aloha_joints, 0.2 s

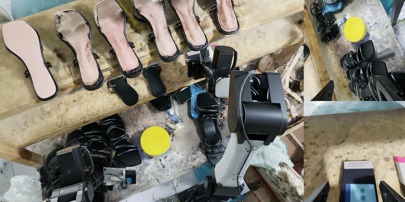R joints -28 113 48 28 -17 -11, 435 -357 277, 81 -10 -58, -14 -99 -2, 80. L joints -9 66 24 -25 26 106, 208 73 289, 28 -49 -82, -79 37 -49, 69. Camera 60 4 1056, 35 -16 -92, -41 -91 0
[-0.153, 1.146, 0.412, -0.430, 0.458, 1.843, 0.73, -0.484, 1.973, 0.830, 0.487, -0.290, -0.199, 0.85]

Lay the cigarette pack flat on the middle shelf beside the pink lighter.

[-0.153, 1.146, 0.412, -0.430, 0.458, 1.843, 0.73, -0.489, 1.971, 0.832, 0.498, -0.290, -0.197, 0.85]
